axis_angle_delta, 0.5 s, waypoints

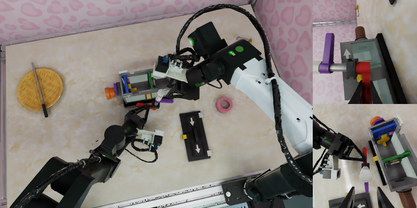R 351 -84 189, 4 63 -77, 93 -30 -20, 34. L 342 -3 75, 67 -70 -26, -14 23 -96, 11. Camera 156 3 767, 27 -6 -96, -21 -98 0

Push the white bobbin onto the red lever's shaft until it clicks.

right position: 4.1 0.6 1.4; rotation: 0.09 0.70 -0.71 26.7; gripper: 3.3
left position: 0.0 0.0 0.1; rotation: -0.57 -0.82 -0.02 0.3; gripper: 0.0
